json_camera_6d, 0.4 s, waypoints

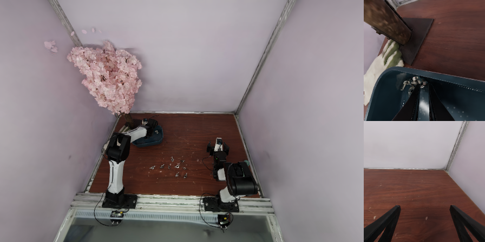R 255 164 921, 16 -60 78, 99 6 -16, 93. L -327 104 1077, -51 11 85, 86 1 51, 17. Camera 930, -1 -63 -77
{"right": {"position": [0.255, 0.164, 0.921], "rotation": [-0.050, -0.795, -0.604, 0.985, 0.060, -0.160], "gripper": 0.093}, "left": {"position": [-0.327, 0.104, 1.077], "rotation": [-0.052, -0.994, 0.097, 0.859, 0.005, 0.513], "gripper": 0.017}}

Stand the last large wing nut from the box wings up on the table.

{"right": {"position": [0.255, 0.164, 0.921], "rotation": [-0.050, -0.795, -0.605, 0.985, 0.060, -0.160], "gripper": 0.093}, "left": {"position": [-0.332, 0.107, 1.089], "rotation": [-0.058, -0.994, 0.093, 0.858, -0.002, 0.514], "gripper": 0.016}}
